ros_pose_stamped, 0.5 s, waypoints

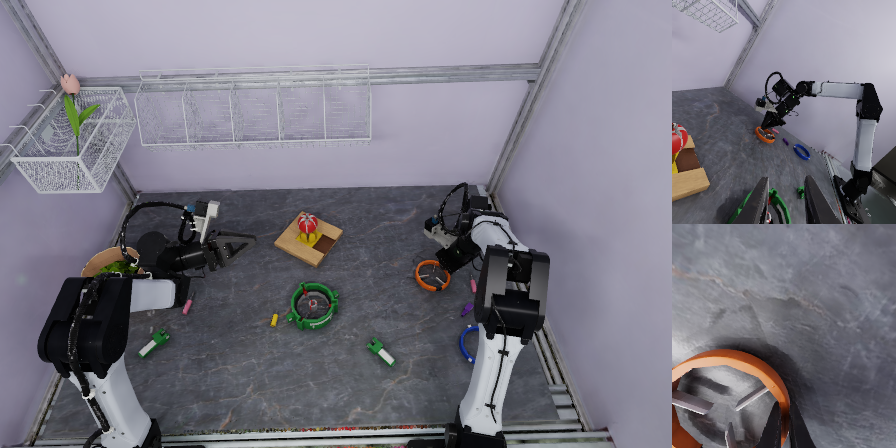R 445 -361 18, 20 17 -96, 55 -83 -3, 7. L 395 120 217, 20 -97 9, -82 -12 56, 27. Camera -106 -60 888, 63 -1 -78, -2 -100 -1
right_pose: {position: {x: 0.4452, y: -0.3607, z: 0.0179}, orientation: {x: -0.949, y: -0.285, z: -0.122, w: 0.053}}
right_gripper: {position: 0.0071}
left_pose: {position: {x: 0.3951, y: 0.1205, z: 0.2165}, orientation: {x: 0.625, y: -0.251, z: 0.411, w: 0.615}}
left_gripper: {position: 0.0270}

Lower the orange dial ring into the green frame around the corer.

right_pose: {position: {x: 0.4967, y: -0.2156, z: 0.0852}, orientation: {x: -0.911, y: -0.035, z: -0.338, w: 0.235}}
right_gripper: {position: 0.0000}
left_pose: {position: {x: 0.3951, y: 0.1205, z: 0.2165}, orientation: {x: 0.625, y: -0.251, z: 0.410, w: 0.615}}
left_gripper: {position: 0.0265}
